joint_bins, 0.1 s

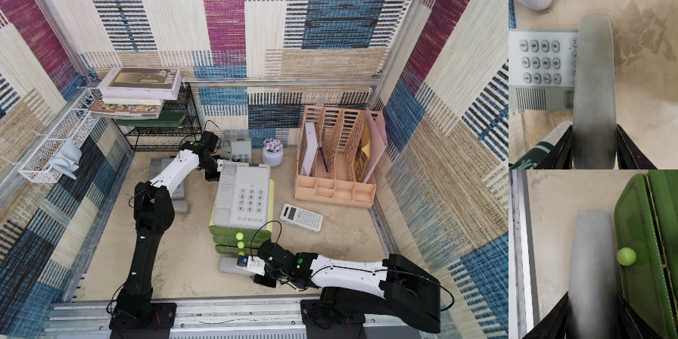R joints 62 65 23 -9 -3 -19, 125 -54 46, 24 57 -79, 97 -20 15, 52. L joints -21 139 131 -59 9 67, 516 83 85, 28 -28 -92, -96 -5 -27, 47. Camera -133 -53 896, 64 -1 -77, -2 -100 -1

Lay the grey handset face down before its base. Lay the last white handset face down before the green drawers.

127 131 127 131 127 127 29 128 127 127 129 128 128 123
